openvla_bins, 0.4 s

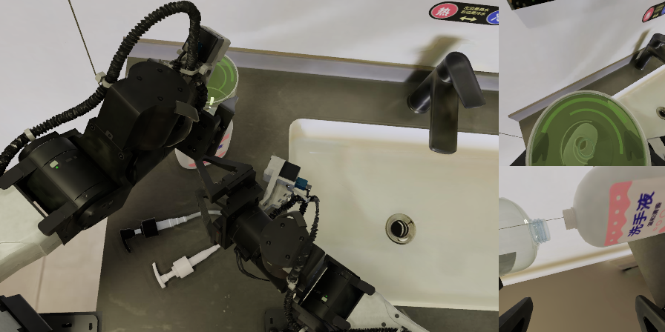R -66 17 722, -66 -65 37, -7 54 84, 94. L -53 -97 640, 41 -51 76, 83 55 -9, 70. Camera 851, 11 -31 -94

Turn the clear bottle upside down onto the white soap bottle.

128 128 128 128 128 128 255 127 127 133 128 128 128 179
